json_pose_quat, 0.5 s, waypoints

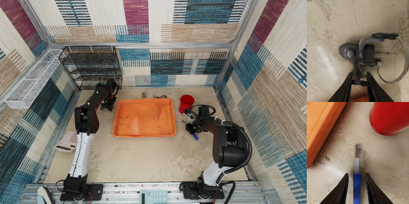R 356 -295 21, 39 22 -89, 48 -88 0, 41. L 535 259 18, 14 18 -97, 95 -31 8, 34. Camera -109 -63 869, 63 0 -78, -1 -100 -1
{"right": {"position": [0.356, -0.295, 0.021], "rotation": [0.058, -0.943, -0.240, -0.224], "gripper": 0.041}, "left": {"position": [0.535, 0.259, 0.018], "rotation": [0.030, -0.802, -0.586, -0.110], "gripper": 0.034}}

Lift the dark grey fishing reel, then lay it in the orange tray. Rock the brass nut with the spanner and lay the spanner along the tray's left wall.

{"right": {"position": [0.356, -0.295, 0.020], "rotation": [0.059, -0.944, -0.239, -0.221]}, "left": {"position": [0.537, 0.262, 0.017], "rotation": [0.020, -0.804, -0.584, -0.106]}}
